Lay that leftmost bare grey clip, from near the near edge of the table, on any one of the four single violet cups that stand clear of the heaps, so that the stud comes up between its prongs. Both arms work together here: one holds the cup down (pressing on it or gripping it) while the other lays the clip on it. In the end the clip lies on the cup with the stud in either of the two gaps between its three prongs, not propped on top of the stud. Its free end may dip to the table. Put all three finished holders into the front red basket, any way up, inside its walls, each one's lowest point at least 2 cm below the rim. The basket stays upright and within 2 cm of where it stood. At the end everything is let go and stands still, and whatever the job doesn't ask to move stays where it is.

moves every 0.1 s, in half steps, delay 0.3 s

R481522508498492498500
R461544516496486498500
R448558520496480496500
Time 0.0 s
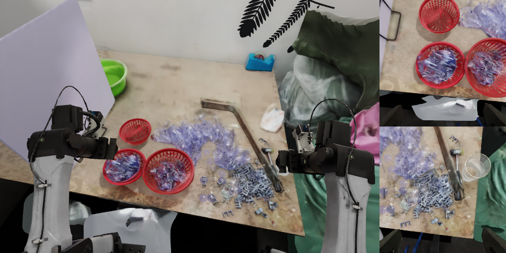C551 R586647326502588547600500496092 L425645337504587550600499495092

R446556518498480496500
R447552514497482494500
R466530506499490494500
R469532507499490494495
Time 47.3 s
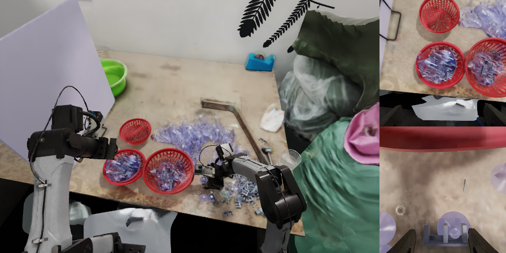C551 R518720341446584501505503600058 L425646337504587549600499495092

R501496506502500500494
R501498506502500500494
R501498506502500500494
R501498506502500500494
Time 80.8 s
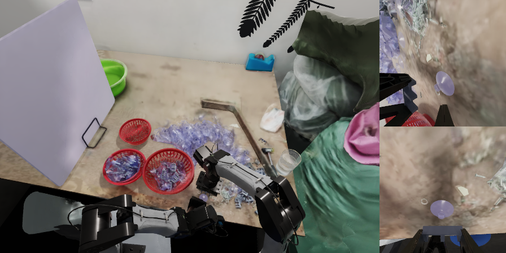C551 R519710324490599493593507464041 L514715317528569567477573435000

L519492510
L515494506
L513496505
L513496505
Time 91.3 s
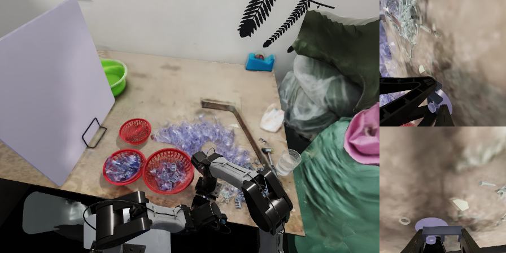C551 R520720321497599483593497464041 L517720319525571566476571434000

L496506498
L496506498
L496506498
R500502498500500500518 L496506498
R500502498500500500518 L496506498
R500500500500500500510 L496506498
L496506498
L496506498
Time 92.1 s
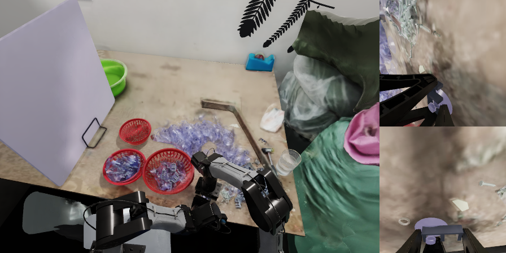C551 R520720321498599483593496464057 L517720319525571566476571434000

L496506498
R496486504504500504500 L496506498
R493470509509500507500 L496506498
R489448513515500512500 L496506498
R488432515520500514500 L496506498
R509430507517500506500 L500488500502500498500
R532434501514500497500 L506470501503500492500
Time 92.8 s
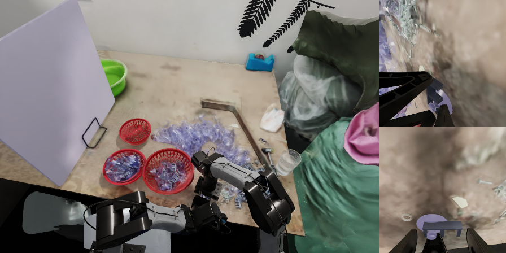C551 R520716322495599487593500464057 L517720319525571566476571434000

R560426494513500487508 L510446503506500485500
R580416496516502480508 L517422504508500479500
R578416500518502482509 L510412497506500481500
R569422507520500482506 L503406492504500485500
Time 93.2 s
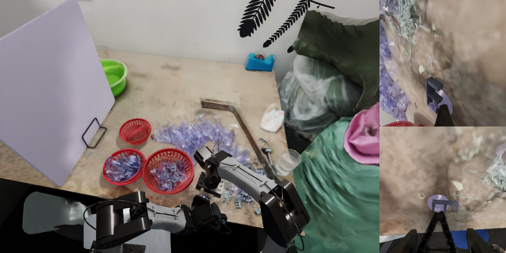C551 R525703321495600496594503465063 L516720319525571566475571434000

R559430510518500484500 L503410488505500489500
R538452514513500489500 L503398486503500490500
R518470516510500495500 L500380482503500490500
R506484515506500497500 L506378483504498485500
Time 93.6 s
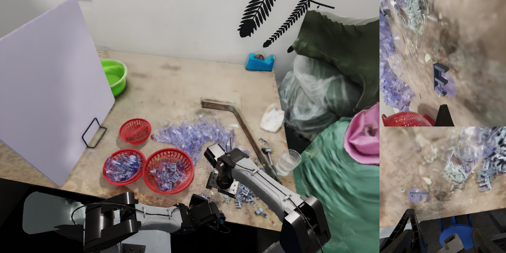C551 R535693319503600502593498465070 L512715318522573565472568433000

R503488512 L503378488508498477520
R503488512 L493388493510498477520
R501488510 L485394496510498477511
R501488510 L500414498510498477500
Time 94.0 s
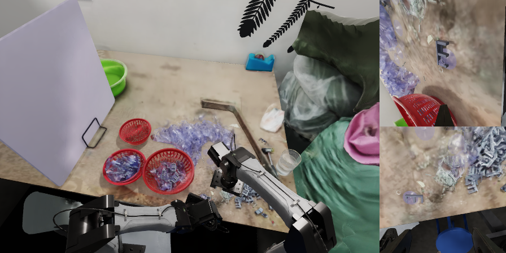C551 R537690320505600505594497465070 L507704315517576563467564431009

R501488510 L500422502508498479521
R501488510 L496428502508498481520
R501488510 L496424502508498481509
R501488510 L502424502508500479500
